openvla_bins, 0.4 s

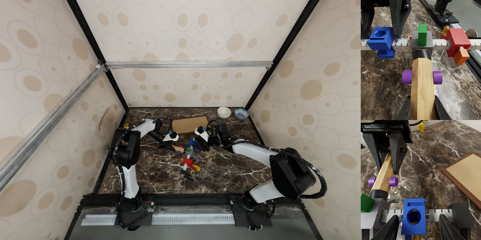R 96 142 745, -84 17 52, 33 -62 72, 52. L -37 175 735, 77 61 18, -34 63 -70, 28. Camera 799, 0 -63 -77

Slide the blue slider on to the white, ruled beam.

136 126 123 130 130 128 139 127 127 128 128 126 126 0
